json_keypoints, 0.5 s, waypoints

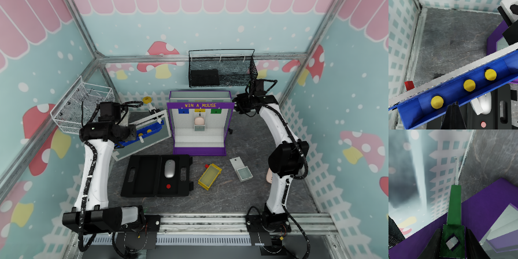R 545 -181 264, 66 37 -65, -63 -20 -75, 26. L 310 331 301, 57 5 -82, 10 -100 0, 0. Camera -126 37 881, 62 1 -78, 0 -100 -1
{"right": {"points": [466.0, -225.5, 342.3, 560.0, -176.7, 281.3, 530.7, -185.8, 246.5]}, "left": {"points": [240.9, 325.1, 399.3, 310.9, 321.4, 301.4, 308.9, 341.3, 301.3]}}

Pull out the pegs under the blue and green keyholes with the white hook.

{"right": {"points": [463.5, -234.7, 346.4, 553.9, -189.0, 280.0, 533.4, -196.4, 255.2]}, "left": {"points": [240.8, 325.1, 399.4, 310.8, 321.3, 301.5, 308.9, 341.7, 301.4]}}
